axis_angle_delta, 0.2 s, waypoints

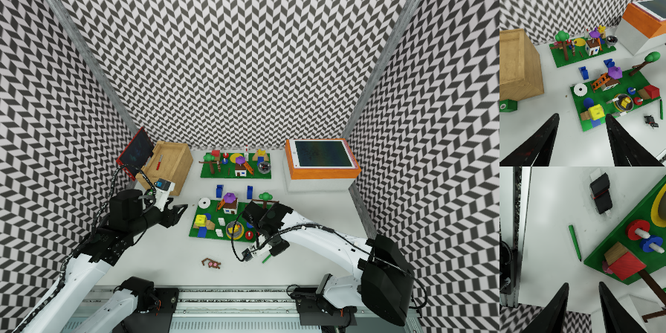R 164 -134 96, 8 -9 -99, 87 50 2, 40. L 267 208 213, 71 -37 -59, -43 -90 5, 62. Camera -47 -54 795, 64 1 -77, 0 -100 -1

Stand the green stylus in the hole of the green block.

right position: -1.2 -0.3 -1.9; rotation: -0.62 -0.17 0.77 8.7; gripper: 4.1
left position: 0.0 0.0 0.0; rotation: -0.02 0.94 -0.34 0.3; gripper: 6.2
